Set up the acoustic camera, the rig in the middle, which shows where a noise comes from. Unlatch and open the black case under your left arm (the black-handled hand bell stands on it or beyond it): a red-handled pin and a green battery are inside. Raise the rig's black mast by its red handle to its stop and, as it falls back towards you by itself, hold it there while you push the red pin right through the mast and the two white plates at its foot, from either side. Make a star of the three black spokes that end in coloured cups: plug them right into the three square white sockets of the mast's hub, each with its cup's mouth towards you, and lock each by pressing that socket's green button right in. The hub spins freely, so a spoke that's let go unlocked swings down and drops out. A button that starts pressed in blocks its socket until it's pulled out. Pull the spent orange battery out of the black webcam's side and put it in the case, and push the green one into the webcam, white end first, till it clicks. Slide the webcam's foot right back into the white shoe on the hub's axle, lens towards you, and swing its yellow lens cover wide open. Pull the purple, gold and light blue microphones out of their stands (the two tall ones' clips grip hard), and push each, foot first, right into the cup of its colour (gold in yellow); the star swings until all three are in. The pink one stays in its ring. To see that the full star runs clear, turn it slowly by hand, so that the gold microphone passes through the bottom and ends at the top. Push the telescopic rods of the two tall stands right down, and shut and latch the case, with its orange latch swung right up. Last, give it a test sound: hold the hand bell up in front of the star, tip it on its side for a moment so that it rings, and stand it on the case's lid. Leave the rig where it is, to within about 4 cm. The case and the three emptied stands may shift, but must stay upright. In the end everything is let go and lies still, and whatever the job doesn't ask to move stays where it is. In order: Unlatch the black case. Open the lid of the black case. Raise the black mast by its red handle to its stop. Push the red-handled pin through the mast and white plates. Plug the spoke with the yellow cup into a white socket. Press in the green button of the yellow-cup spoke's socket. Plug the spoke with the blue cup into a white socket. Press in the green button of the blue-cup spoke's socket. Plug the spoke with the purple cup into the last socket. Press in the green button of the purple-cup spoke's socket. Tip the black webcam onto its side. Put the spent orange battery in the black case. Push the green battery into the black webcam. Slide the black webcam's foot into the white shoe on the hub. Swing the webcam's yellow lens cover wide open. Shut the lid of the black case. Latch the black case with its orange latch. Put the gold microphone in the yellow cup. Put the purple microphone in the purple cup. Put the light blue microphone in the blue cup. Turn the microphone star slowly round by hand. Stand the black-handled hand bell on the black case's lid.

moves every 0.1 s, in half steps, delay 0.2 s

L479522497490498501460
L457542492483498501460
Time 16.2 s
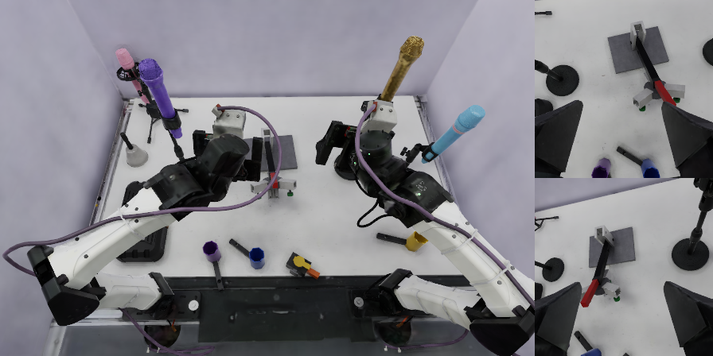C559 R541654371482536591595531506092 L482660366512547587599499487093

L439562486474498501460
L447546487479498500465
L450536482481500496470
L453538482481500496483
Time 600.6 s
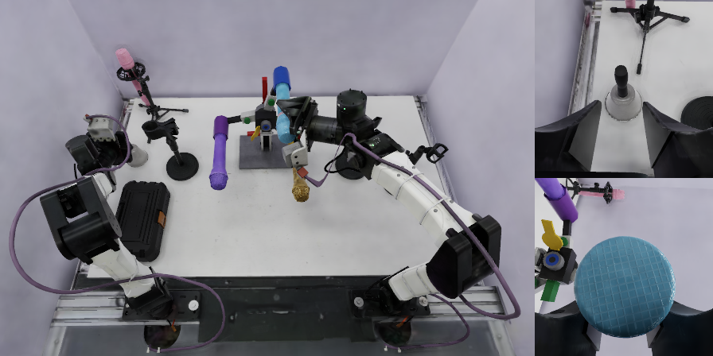C559 R507648389408520535482402509039 L386705408497535594600499504050

hold
hold
hold
R483496504500502500490
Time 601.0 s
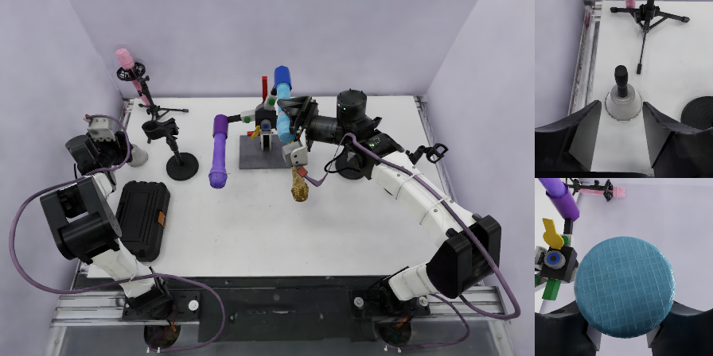C559 R508648389409520535482402509039 L386705408497535594600499504050

R465490506500506500490
R450488506498508501490
R444490508499510498490
R444496508499512498490
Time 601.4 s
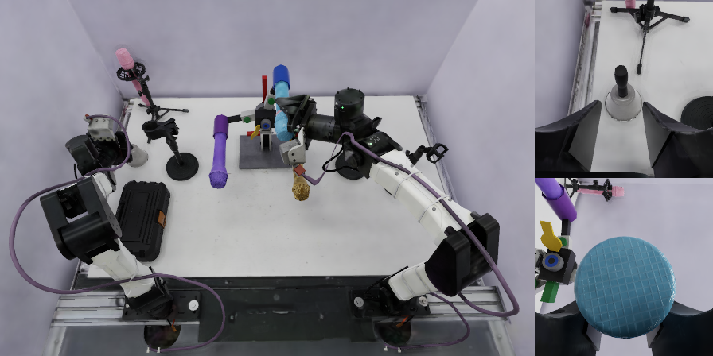C559 R504647390409520537482402509039 L386705408497535594600499504050

R444500505497510500490
R446506504500512500490
R446508504500512500490
R446512504501510502490
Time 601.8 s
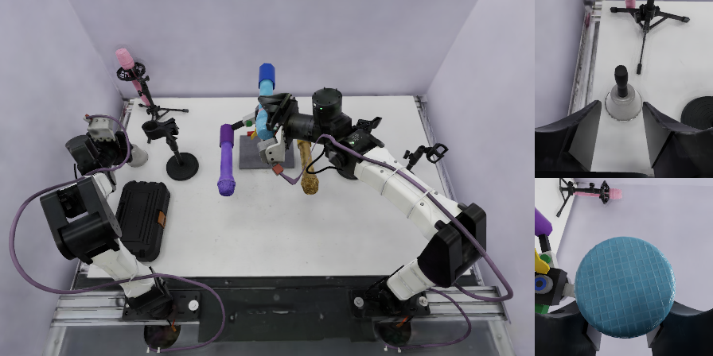C559 R494646390410520539482402510039 L386705408497535594600499504050

R446516504503510500490
R447520503503508500490
R449524501503508500490
R449528501503506500490
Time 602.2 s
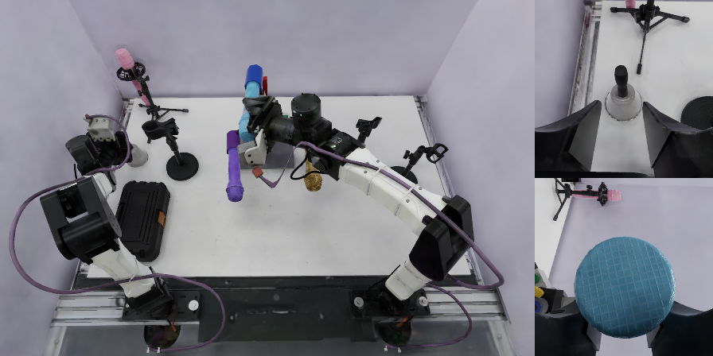C559 R485647389412520543483402509039 L386705408497535594600499504050

R453532500503506500490
R456534501503506500490
R459536501
R462540501
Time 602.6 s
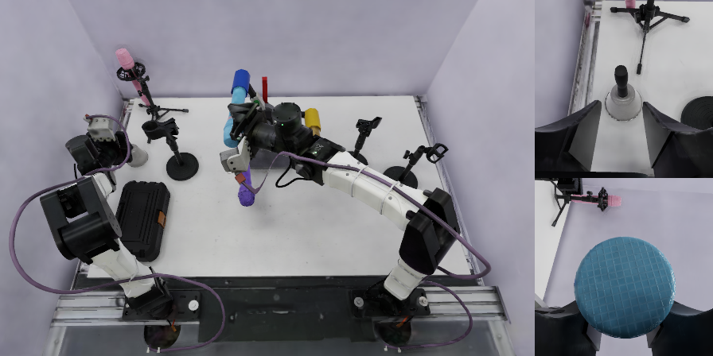C559 R477651388412519544483402507039 L386705408497535594600499504050

R462544498500502500490
R466550497501502502490
R468554496503500500490
R471558493
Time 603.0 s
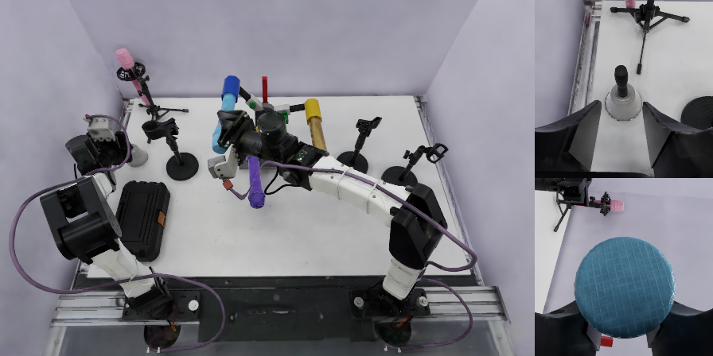C559 R470657388412519545482402507039 L386705408497535594600499504050

R474564491
R477568491503498500490
R481570490
R487570490
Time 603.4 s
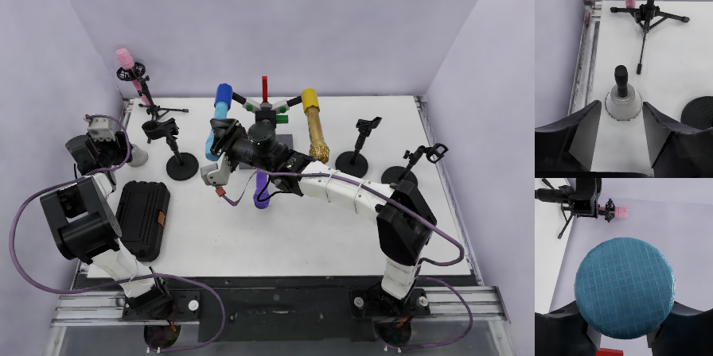C559 R465663386412518544483402506039 L386705408497535594600499504050

R489572491504498499490
R495572491
R498574491
R504576492503498497490
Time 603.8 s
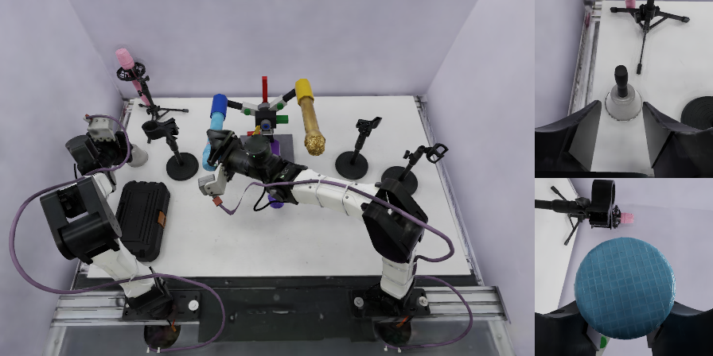C559 R462672385411517542484401504039 L386705408497535594600499504050

R508576491
R514576491500498497490
R518576493500496497490
R522574495
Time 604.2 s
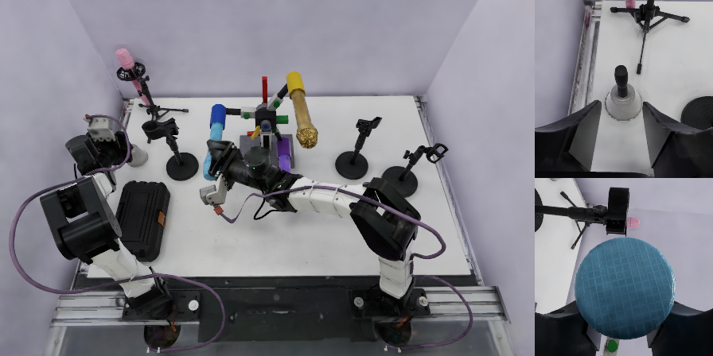C559 R462680383410516541484401503039 L386705408497535594600499504050

R526572497
R523560499496498495490
R524560498496498495490
R526554499496498495490
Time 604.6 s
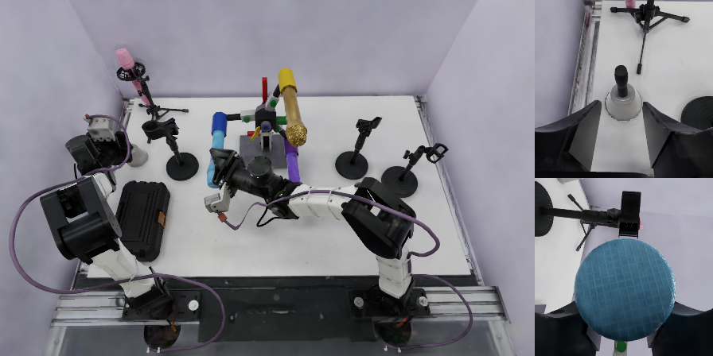C559 R463687381410514540485401501039 L386705408497535594600499504050

R526556499496498493490
R524548501496498493490
R523540502498498494490
R524542501496498495490
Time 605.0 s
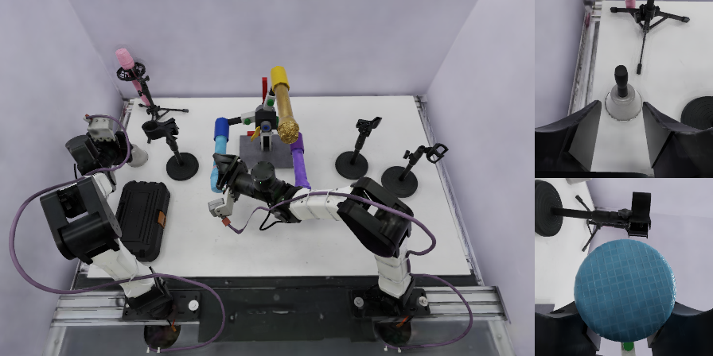C559 R464690381409515540485401501039 L386705408497535594600499504050

R524548501495498494490
R526548499496498493490
R524546501496498493490
R523544502496500493490
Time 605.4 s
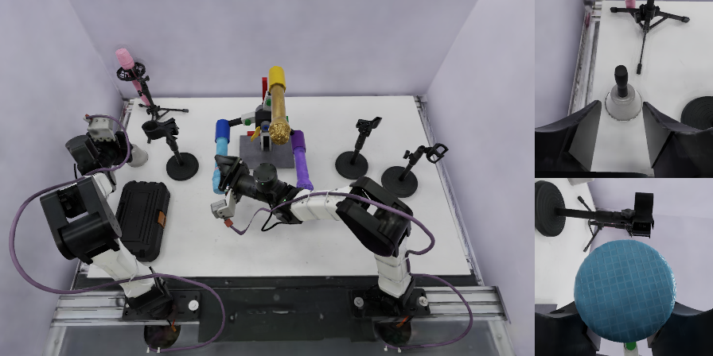C559 R465692381409514539485401501039 L386705408497535594600499504050

R520538502496500493490
R518536503496500493490
R518536503496500493490
R518536503496500493490
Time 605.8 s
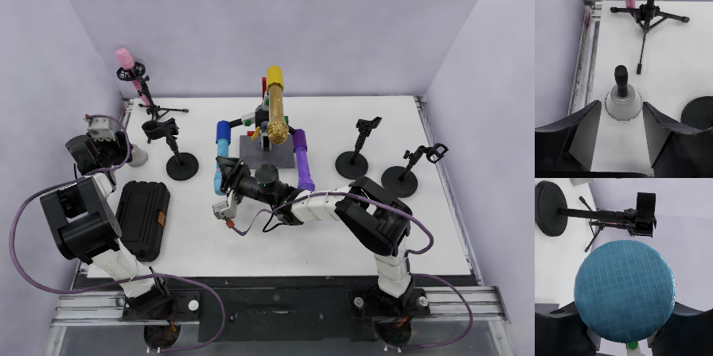C559 R466693380409514539486401501039 L386705408497535594600499504050

R517532501496500493490
R513524502495500494490
R508516504
R504510505
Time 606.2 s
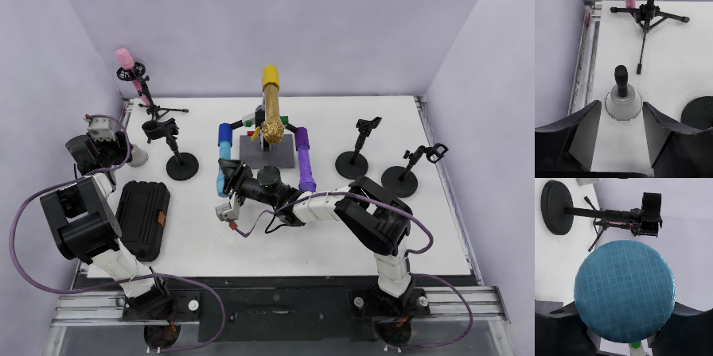C559 R467696380409516538484401501039 L386705408497535594600499504050

R504508505
R504508505
R504508505
R504508505
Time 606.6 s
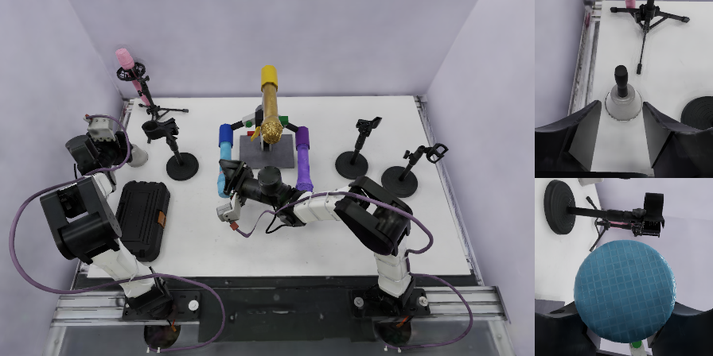C559 R467696380409516537483401501039 L386705408497535594600499504050

R503508503
R503508503
R503506503
R503506503
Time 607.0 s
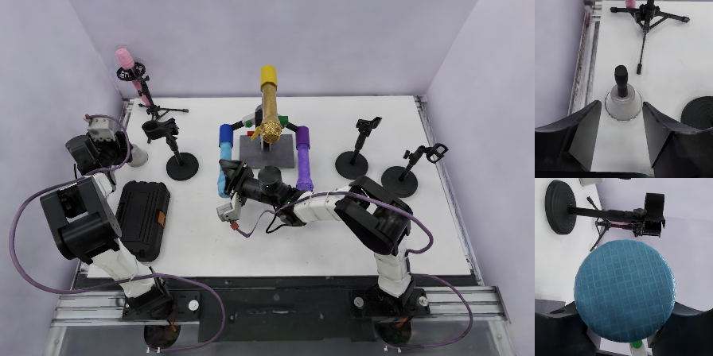C559 R468697380409516537483401502039 L386705408497535594600499504050

R501504502
hold
hold
hold
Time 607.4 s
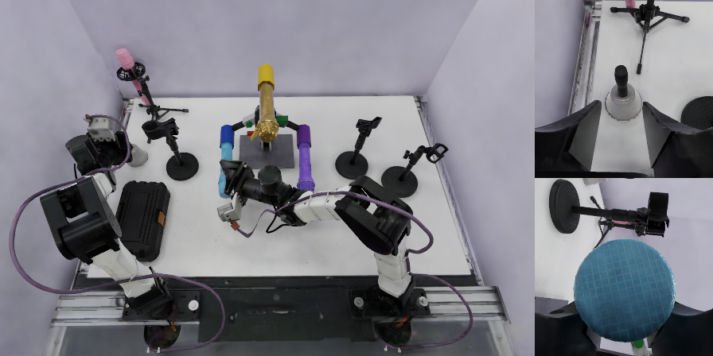C559 R468698380409518537482402503039 L386705408497535594600499504050

hold
R500498500501502502514
R500498497501502502510
R500498497501502502510
R489490483503494503500
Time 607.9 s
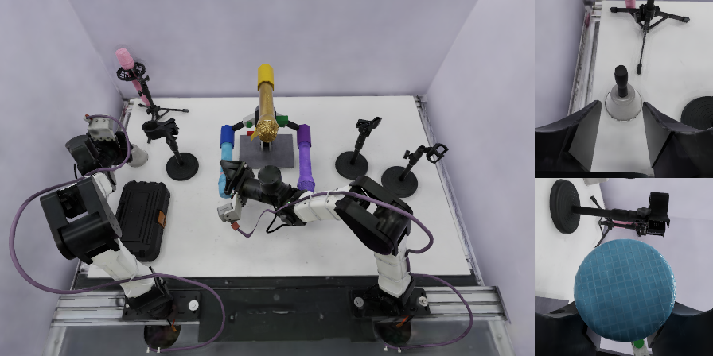C559 R469699382411519540481402504049 L386705408497535594600499504050

R473478462504486505500
R465474456505482506500
R469476461505482506500
R474476467505484506500
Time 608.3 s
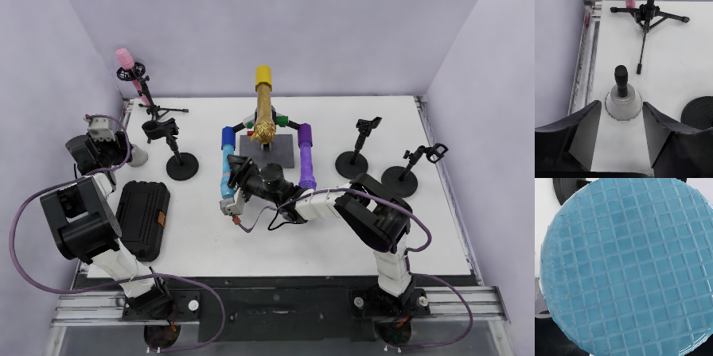C559 R472701386413521546480402506049 L386705408497535594600499504050

R481476474505488506500
R490476485505492506500
R496476495505496506500
R500476500505498506500
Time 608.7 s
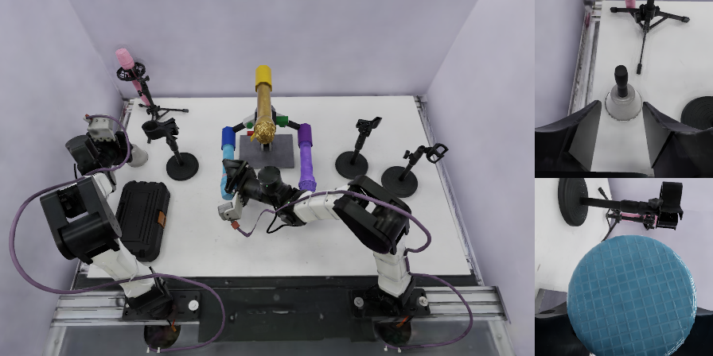C559 R469701382411521540480402506049 L386705408497535594600499504050

R501478502505500503500
R503482503
R503486503
R503492503
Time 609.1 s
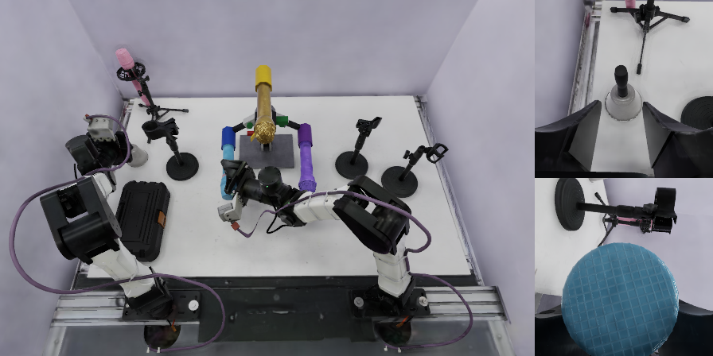C559 R469699381410519539482402504049 L386705408497535594600499504050

R503498503
R503502503
R503502503
R503502503
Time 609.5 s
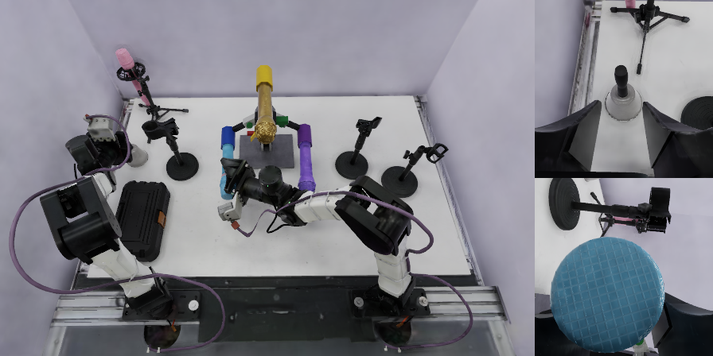C559 R469698381410518539482402503049 L386705408497535594600499504050

R503502503
hold
R503502500500500500539
R503504495500500500539
R506504492500500500530
R508502491
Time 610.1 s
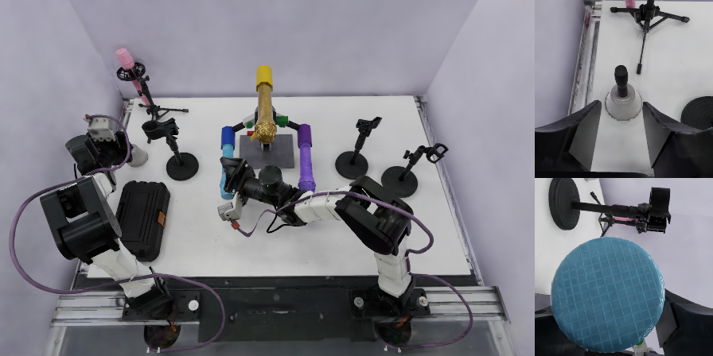C559 R469698381410518539482402503086 L386705408497535594600499504050

R517496483
R526496472
R536496462
R538494455
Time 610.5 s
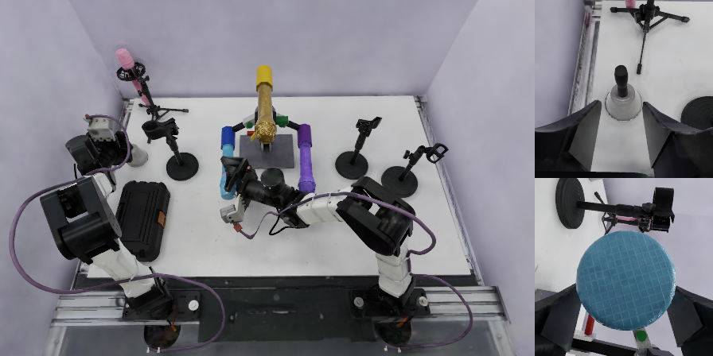C559 R472699379410519539481402504088 L386705408497535594600499504050

R539492441
R540492430
R540492427
R535492436
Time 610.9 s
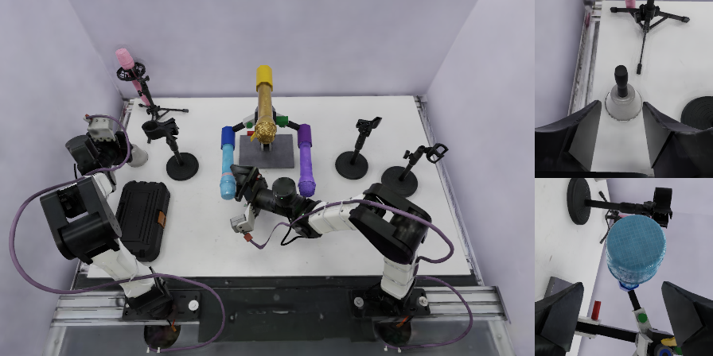C559 R479699370410519539480402503088 L386705408497535594600499504050

R528494450
R518498472
R513502478
R512504480
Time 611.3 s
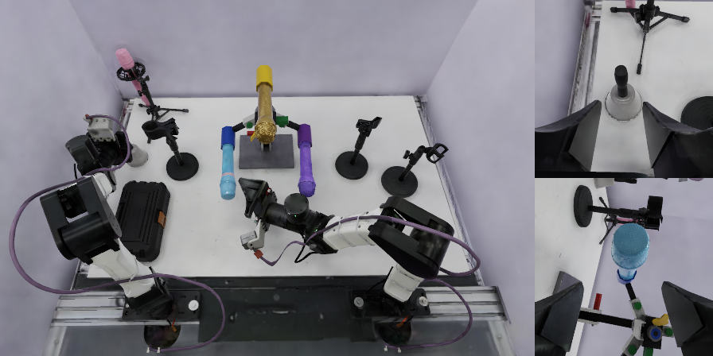C559 R485698360409518538481402501088 L386705408497535594600499504050

R513506478
R512504477
R509504482
R507506484494502502500
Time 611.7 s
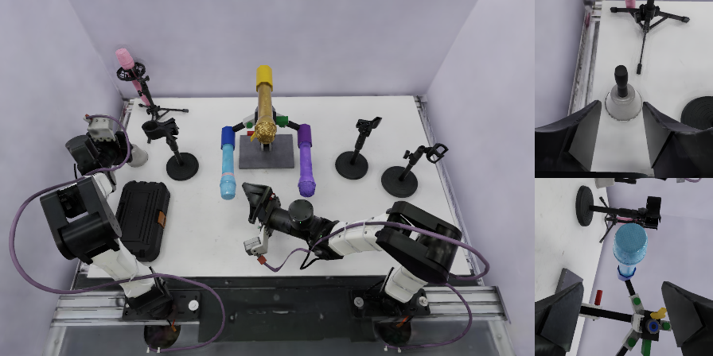C559 R487697357410518539481402501088 L386705408497535594600499504050

R507508484493502501500
R509508482493502501500
R505508488
R504512492
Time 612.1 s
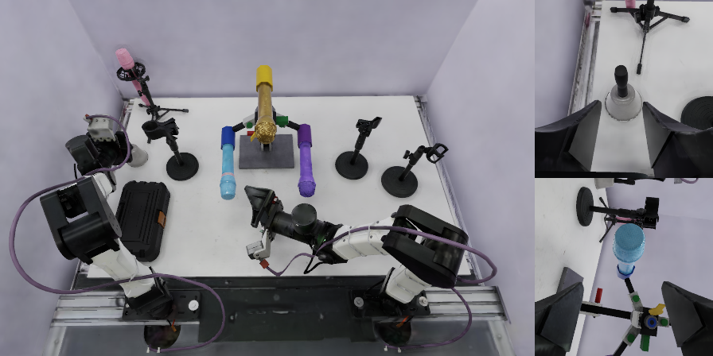C559 R488697355409517539482402501088 L386705408497535594600499504050

R499516496493502498500
R499518496493502498500
R497516497493500498500
R499516498493500498500
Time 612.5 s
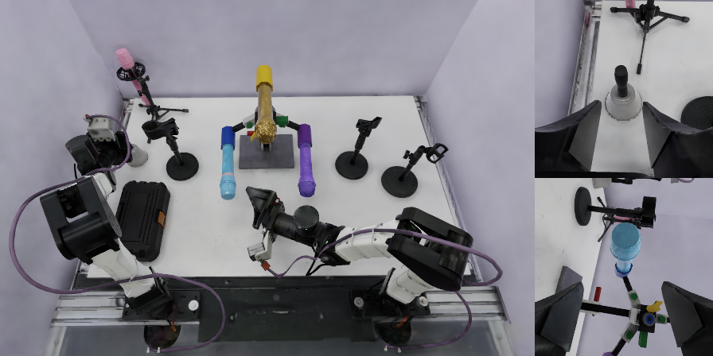C559 R489696354410516539483402500088 L386705408497535594600499504050

R499516498
R499516498
R499514498
R499514498
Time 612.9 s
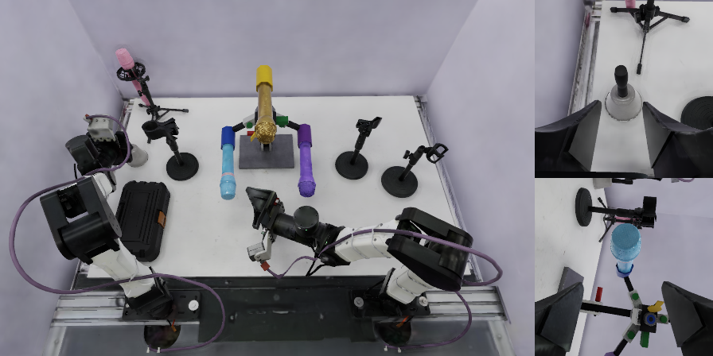C559 R489696354410516539483401502088 L386705408497535594600499504050

R499514498
R499514498
R500510500
R500506500
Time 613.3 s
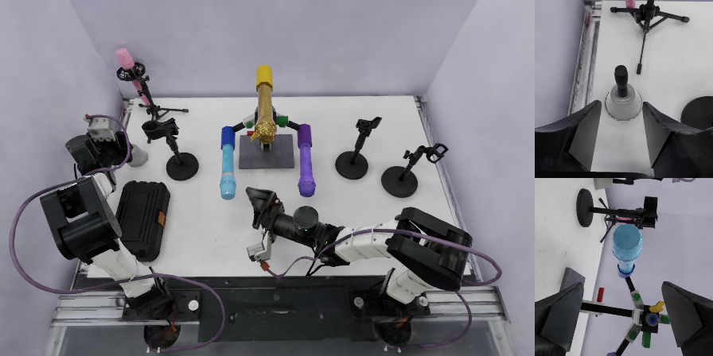C559 R489697354410517539483402503088 L386705408497535594600499504050

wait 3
L502496499
L500494497
L500494497
L500496497
L502494499
L500496497
L500496497
L502494499
L502494499
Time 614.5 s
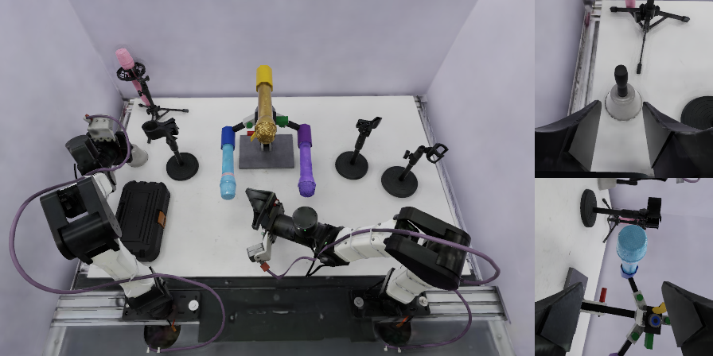C559 R489698354410518539482402504088 L386705408497535594600499504050

L500494500
L500492500
L500492500
L500492500
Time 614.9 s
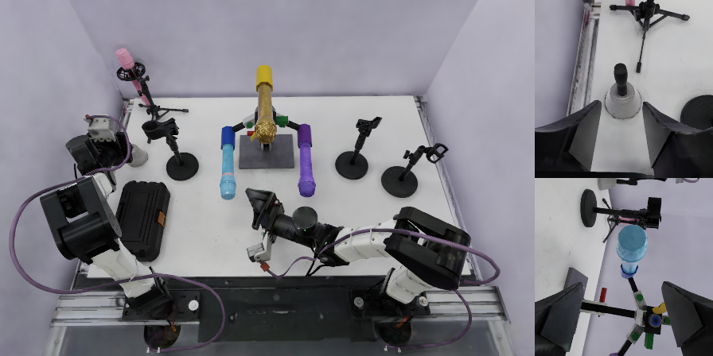C559 R489698354410518539482402504088 L386705408497536593600499504050

L500492500
L500494500
hold
hold
hold
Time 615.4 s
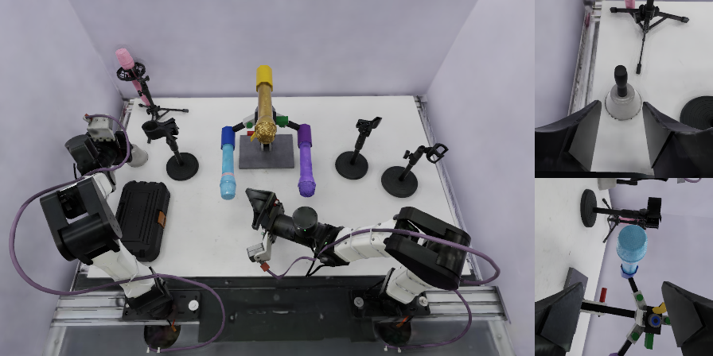C559 R489698354410518539482402504088 L386704408497535594600499504050

hold
L499508517
L499514530
L497518539
L494522542
L497530539
L496526535
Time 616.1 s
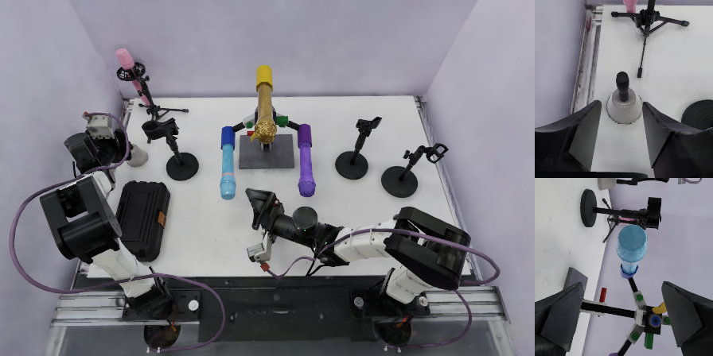C559 R489698354410518539482402503088 L385704411497534594600500503050

L493518535
L493516535
L493516535
L494520534
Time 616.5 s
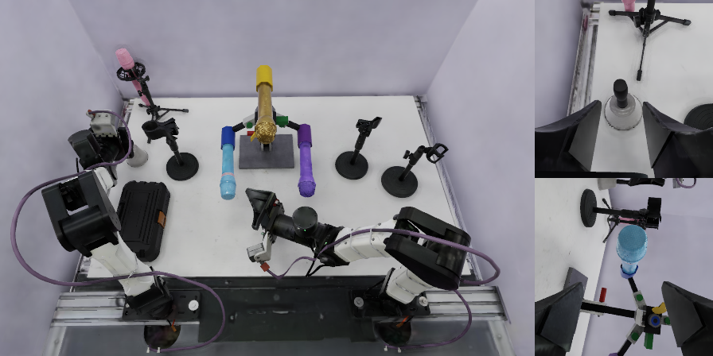C559 R489698354410518539482402503088 L385706414497535593600500503050

L495518528
L495516522
L494512518
L494510518
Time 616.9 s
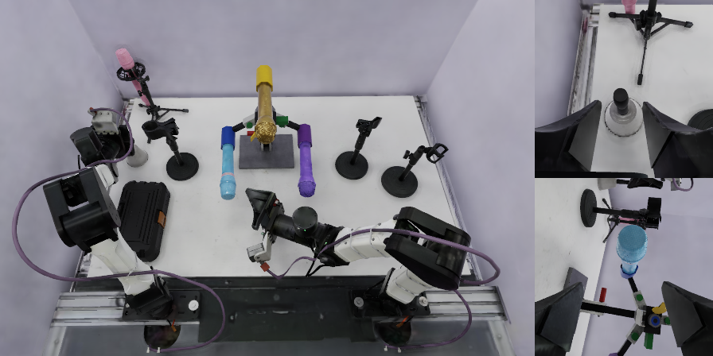C559 R489698354410518539482402503088 L385707416497536593600500503050

L494510518
L494512518
L496512514
L499508508
hold
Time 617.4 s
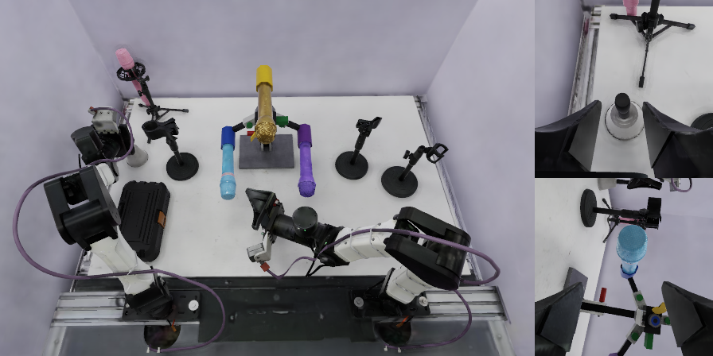C559 R489698354410518539482402503088 L385708417497536593600500504050

L500494503
L498496501
hold
hold
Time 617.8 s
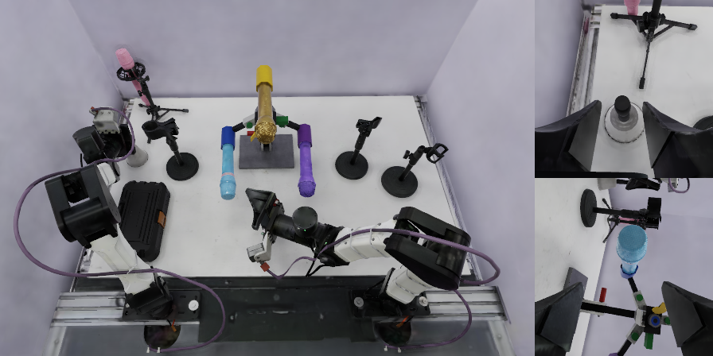C559 R489698354410518539482402503088 L384708418496535594600499505050

hold
L502502499499500498460
L502502499499500498460
L502500499499500498461
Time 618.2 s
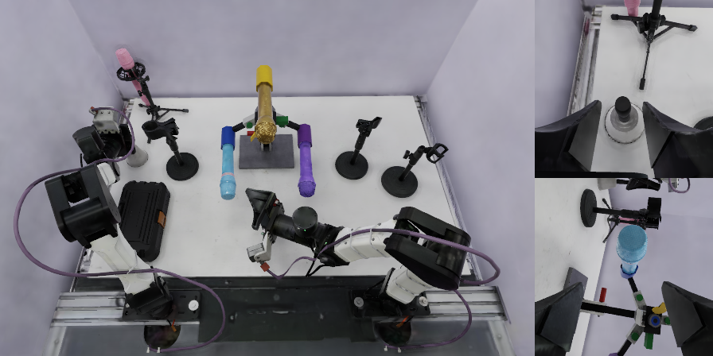C559 R489698354410518539482402503088 L384708418496535594600500505039

L502500499500500500484
L502502499500500500485
L502502499500500500485
R521492500491510508500 L500472497
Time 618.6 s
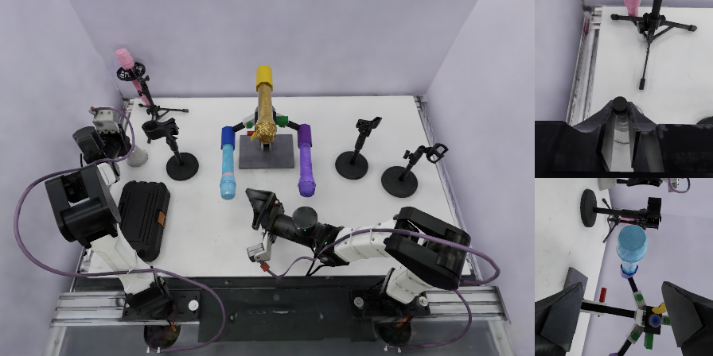C559 R489698354410518539482402504088 L384708418496535594600499505016

R541484499480520514500 L500442497
R556478498473526520500 L514420483499502498490
R557462499472528526500 L528400468
R550462500472526526500 L538388458504504502490
R548476501471526522500 L548388452507506505490
R547488500471526519500 L553408442504506502490
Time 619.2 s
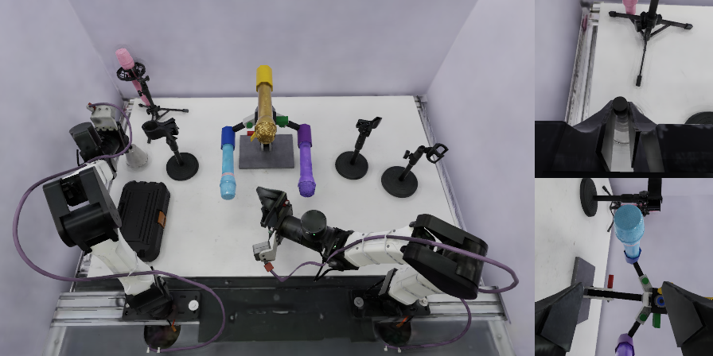C559 R496694353413515547492401515088 L387700416497537593600498504016

R548490498471524519500 L558432433
R537494497476520515500 L548464442496504498490
R538492499476520515500 L549470440495504497490
R540492498474520516500 L552468441496504498490
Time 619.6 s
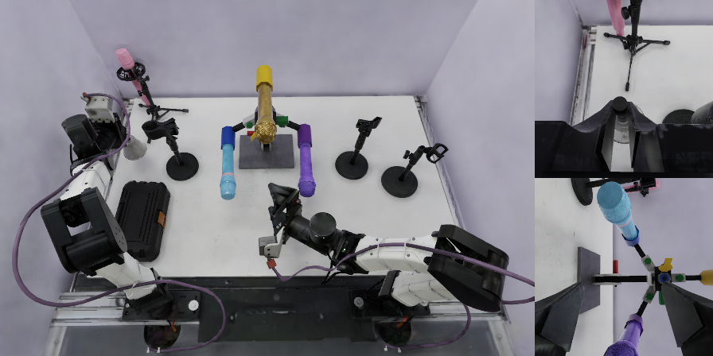C559 R503692353417513555501403526088 L394686409499533594600500501016

R546490498473522518500 L560464431496504498490
R537492497478518514500 L550466442
R537494497478520514500 L553466442499504498490
R540500498475520513500 L555476441496504498490
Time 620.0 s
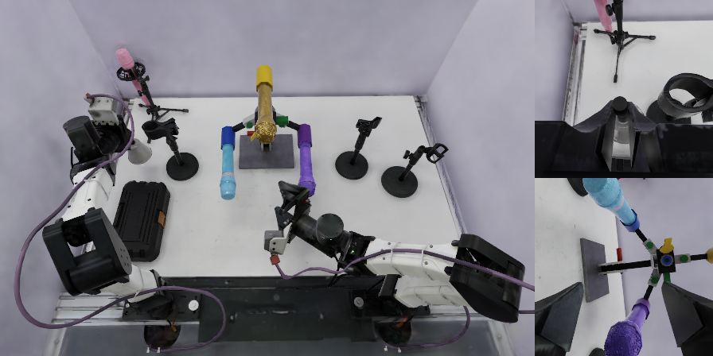C559 R508689353421512561511407534088 L401680402502534594600500498016

R546496498473522515500 L567488433493506498490
R538492499479518515500 L556492442493504498490
R538492499478520514500 L556488442496504498490
R540494501476522515500 L556490442496502498490
